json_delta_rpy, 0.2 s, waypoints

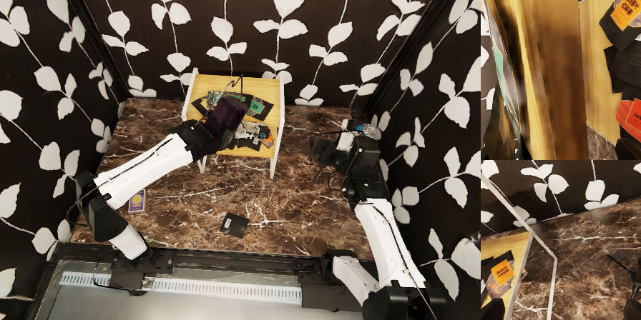R 348 -259 258, 88 23 -42, 6 -93 -37, 94. L 385 29 317, 85 -15 -51, -50 11 -86, 87. Camera -117 -13 890, 52 2 -85, 6 -100 1

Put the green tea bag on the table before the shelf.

{"right": {"position": {"x": 0.0, "y": 0.0, "z": 0.1}}, "left": {"position": {"x": 0.1, "y": 0.6, "z": -19.0}, "rotation": {"roll": -0.5, "pitch": -0.4, "yaw": -0.1}, "grip": 0.93}}
